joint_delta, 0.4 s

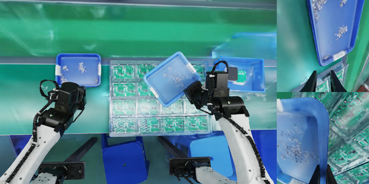R joints 3 95 75 -53 -11 58, 362 -263 136, 27 20 -94, -76 -55 -33, 10. L joints -18 94 56 -21 -6 -101, 378 203 86, 52 -7 -85, 85 -9 52, 23. Camera 295 -2 816, 10 -7 -99, -1 -100 7

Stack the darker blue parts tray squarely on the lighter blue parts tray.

R415502519460491463490 L543518470565485500501
